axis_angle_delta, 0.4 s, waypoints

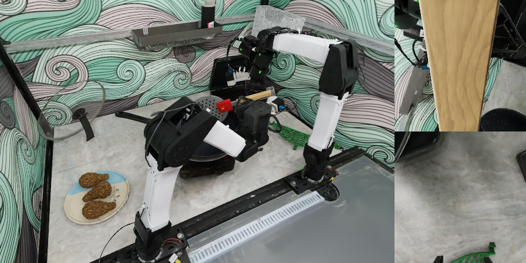R 324 -227 196, 13 9 -99, 83 -55 6, 30. L 237 -125 250, 94 -33 4, -8 -35 -93, 22. Camera -291 292 665, 70 -32 -64, -42 -91 -1

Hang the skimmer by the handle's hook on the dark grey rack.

right position: 0.6 -5.8 -5.0; rotation: -0.66 0.69 -0.29 10.0; gripper: 3.1
left position: 2.2 0.7 0.9; rotation: -0.79 0.61 0.05 4.8; gripper: 0.0
